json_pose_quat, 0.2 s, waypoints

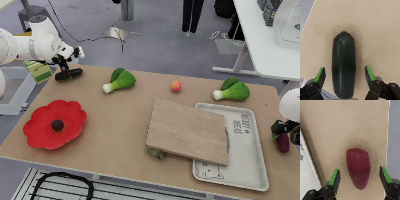R 490 -549 32, 0 0 -100, -2 -100 0, 73. L 734 495 26, 15 2 -99, -83 -54 -14, 75. Camera -1 -71 744, 65 10 -75, 16 -99 0
{"right": {"position": [0.490, -0.549, 0.032], "rotation": [0.000, 1.000, -0.008, -0.002], "gripper": 0.073}, "left": {"position": [0.734, 0.495, 0.026], "rotation": [0.044, -0.875, 0.479, -0.063], "gripper": 0.075}}

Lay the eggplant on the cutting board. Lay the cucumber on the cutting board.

{"right": {"position": [0.491, -0.549, 0.026], "rotation": [-0.001, 1.000, -0.007, 0.000], "gripper": 0.033}, "left": {"position": [0.737, 0.495, 0.022], "rotation": [0.044, -0.874, 0.479, -0.066], "gripper": 0.034}}
